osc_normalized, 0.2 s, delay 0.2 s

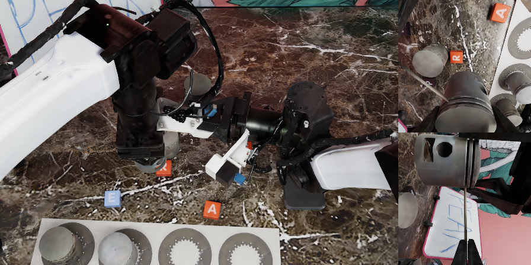R 343 20 156, 22 98 -1, -4 2 100, 2. L 282 99 160, -1 3 -100, -100 -6 1, 57. Camera 5 0 713, 48 2 -88, 1 -100 -2

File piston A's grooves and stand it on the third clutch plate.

[0.011, -0.016, -0.006, 0.000, 0.000, 0.000, 1.00, 0.001, -0.002, 0.001, -0.010, 0.006, 0.011, 0.63]
